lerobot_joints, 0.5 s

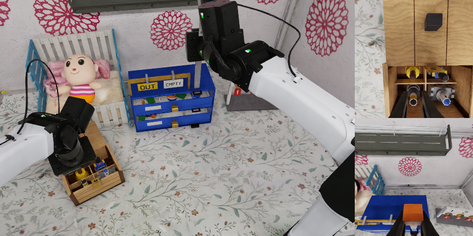R joints 26 92 93 -24 25 9, 460 -163 362, 94 -2 -34, -2 -100 1, 22. L joints -24 93 66 -50 -14 -44, 319 200 99, 32 13 -94, 35 -94 -1, 21. Camera -119 2 745, 65 -12 -76, -18 -98 0
{"right_j1.pos": 25.9, "right_j2.pos": 91.8, "right_j3.pos": 93.3, "right_j4.pos": -24.1, "right_j5.pos": 25.3, "right_j6.pos": 9.2, "right_grip.pos": 23, "left_j1.pos": -24.4, "left_j2.pos": 92.8, "left_j3.pos": 66.2, "left_j4.pos": -50.2, "left_j5.pos": -13.7, "left_j6.pos": -44.3, "left_grip.pos": 23}

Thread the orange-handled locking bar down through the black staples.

{"right_j1.pos": 26.2, "right_j2.pos": 91.2, "right_j3.pos": 91.2, "right_j4.pos": -23.2, "right_j5.pos": 25.9, "right_j6.pos": 8.7, "right_grip.pos": 11, "left_j1.pos": -24.4, "left_j2.pos": 92.8, "left_j3.pos": 66.2, "left_j4.pos": -50.2, "left_j5.pos": -13.7, "left_j6.pos": -44.3, "left_grip.pos": 23}
